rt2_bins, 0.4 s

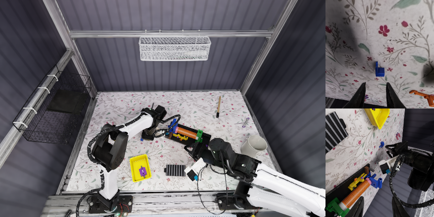R 185 -67 180, 52 66 -54, 21 52 83, 44. L 334 146 66, 19 23 -95, -98 13 -16, 32. Camera -123 62 872, 63 -1 -78, -2 -100 0

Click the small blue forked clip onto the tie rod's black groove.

0 113 147 131 123 115 140 135 128 128 128 128 128 128 168
